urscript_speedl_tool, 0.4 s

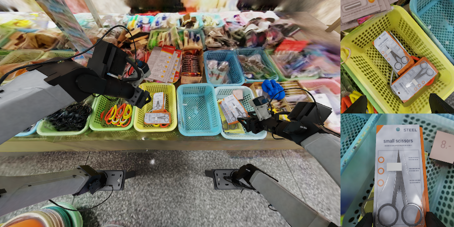R 365 452 216, -23 71 67, 90 -11 42, 63. L -122 352 272, 33 84 44, 80 0 -61, 77. Camera 575, -1 89 46, 100 1 0

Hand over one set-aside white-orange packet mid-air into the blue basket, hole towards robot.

speedl(in_tool([0.062, -0.023, -0.005, 0.39, -0.02, -0.29]), a=5) # right
rq_move(100) # right
speedl(in_tool([0.039, 0.072, 0.072, -0.23, 0.03, 0.34]), a=5) # left
rq_move(44) # left
